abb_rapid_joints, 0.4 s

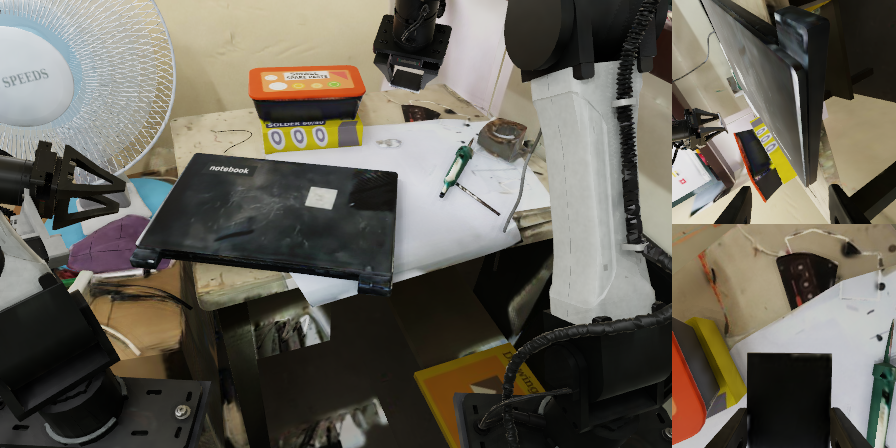R joints 18 126 117 -57 12 32, 508 -99 130, 44 -7 -90, -26 -96 -5, 50. L joints 46 121 68 -80 55 -113, 264 302 58, 31 -85 -42, 17 48 -86, 47. Camera -196 0 439, 74 1 -67, 3 -100 3
T_ROB_R: MoveAbsJ [18.2,126.2,116.7,-56.9,11.8,31.5], vmax, fine, tool0;
T_ROB_R: g_MoveTo 49.5;
T_ROB_L: MoveAbsJ [45.5,121.0,68.1,-79.8,55.2,-112.8], vmax, fine, tool0;
T_ROB_L: g_MoveTo 47.0;

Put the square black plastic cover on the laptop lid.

T_ROB_R: MoveAbsJ [24.8,121.3,111.4,-59.8,15.5,37.1], vmax, fine, tool0;
T_ROB_R: g_MoveTo 47.1;
T_ROB_L: g_MoveTo 47.3;
